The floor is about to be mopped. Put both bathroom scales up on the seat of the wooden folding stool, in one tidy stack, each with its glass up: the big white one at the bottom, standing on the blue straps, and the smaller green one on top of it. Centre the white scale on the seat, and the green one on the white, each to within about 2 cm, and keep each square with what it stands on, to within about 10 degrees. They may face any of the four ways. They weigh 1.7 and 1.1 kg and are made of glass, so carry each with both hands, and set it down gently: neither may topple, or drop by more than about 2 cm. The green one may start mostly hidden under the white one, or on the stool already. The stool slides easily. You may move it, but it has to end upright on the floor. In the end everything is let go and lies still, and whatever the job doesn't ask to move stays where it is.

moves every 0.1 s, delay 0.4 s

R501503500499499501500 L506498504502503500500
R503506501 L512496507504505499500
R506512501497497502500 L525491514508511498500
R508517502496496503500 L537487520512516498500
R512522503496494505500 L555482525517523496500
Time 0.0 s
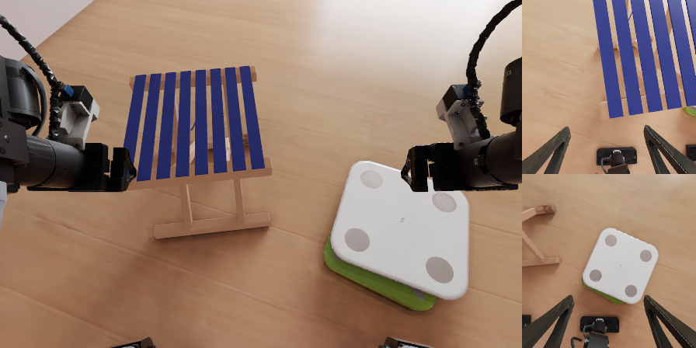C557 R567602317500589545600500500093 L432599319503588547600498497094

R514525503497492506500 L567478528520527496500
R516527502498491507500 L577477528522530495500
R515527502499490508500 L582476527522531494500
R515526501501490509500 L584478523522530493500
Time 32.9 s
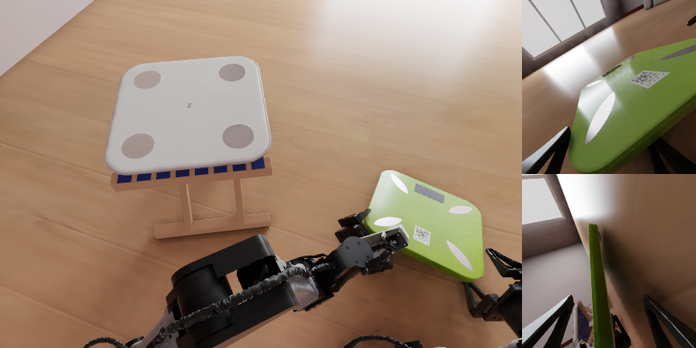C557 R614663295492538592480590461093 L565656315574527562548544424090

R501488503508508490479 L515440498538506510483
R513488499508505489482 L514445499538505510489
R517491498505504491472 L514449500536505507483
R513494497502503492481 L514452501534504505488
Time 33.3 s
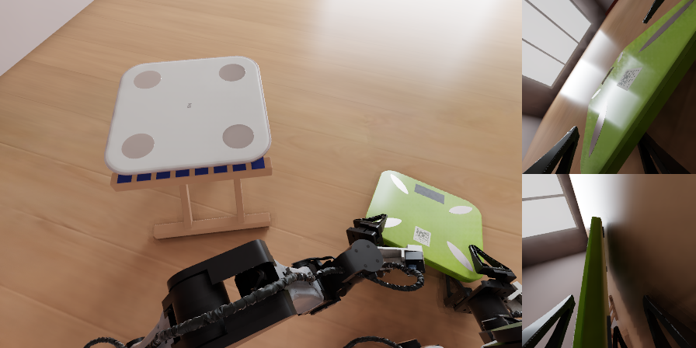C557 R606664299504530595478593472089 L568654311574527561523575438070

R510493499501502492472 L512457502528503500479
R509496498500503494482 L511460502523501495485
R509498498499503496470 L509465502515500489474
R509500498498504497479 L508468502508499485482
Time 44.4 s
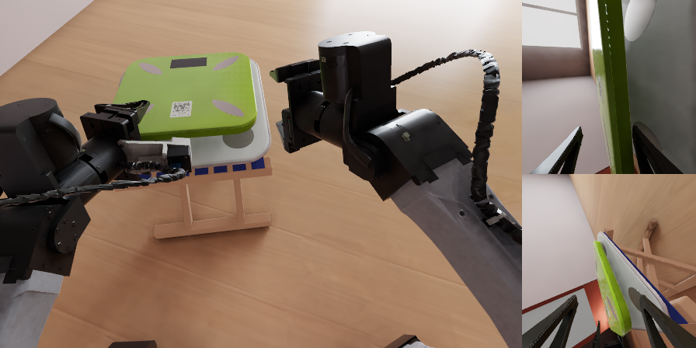C557 R505585345454545577511589455085 L454588332525537590493593464065

R509470500509501502500 L502495503505502501500
R510467499509501502500 L501497499504502500500
R510466498509501502500 L499499495502502500500
R510465497509501503500 L498501490
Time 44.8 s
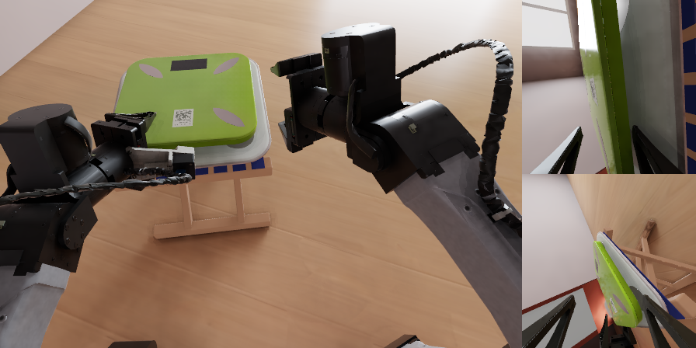C557 R506585345454547575512587453090 L454594332524543587491590458065

R510467496509501503500 L498503486500502500500
R510467496509501502500 L496501483
R510466496510501502500 L496499483498501500500
R510464495510501503500 L496495483498501499508
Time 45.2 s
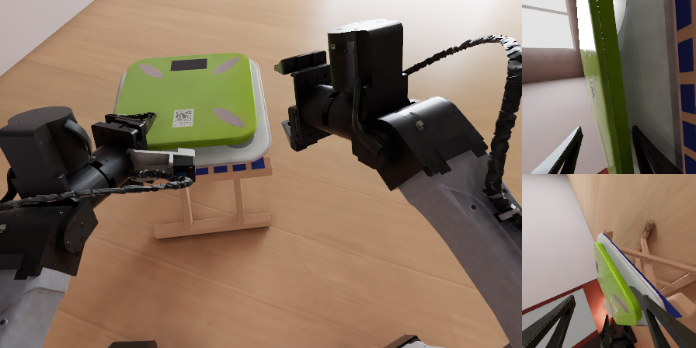C557 R507584345454547575512587453090 L454594332525542588489591460065

R511464495510501503500 L496491483499501499508
R510465496510501502500 L496484485499501499514
R509465497510501502500 L498486488496502498510
R507463498510501502500 L501478492496502498517
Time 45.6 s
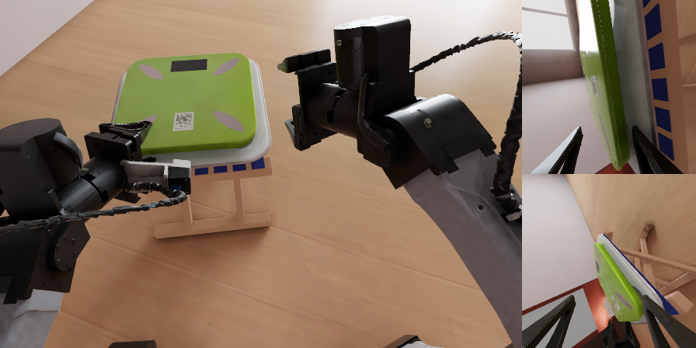C557 R508584344454548575512587452090 L453594327525542587488591460066

R506461499510501502500 L502471493497502498512
R508461501509501502500 L499477499493502497506
R510467503507502501500 L496487505488501497500
R508476505505502500500 L496504507486500497500
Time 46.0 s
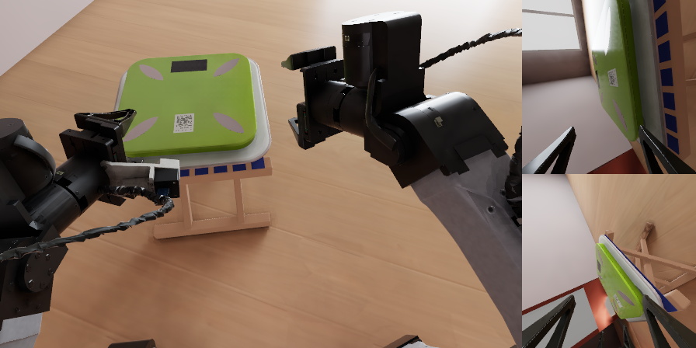C557 R510582344454547575512587452090 L451584322524536590487593466084

R505482504505501500500 L498518508485501496500
R503483502506501501500 L500526505487501496500
R502480500508501501500 L502519501491501497500
R503479501508501501500 L503513500494501498500
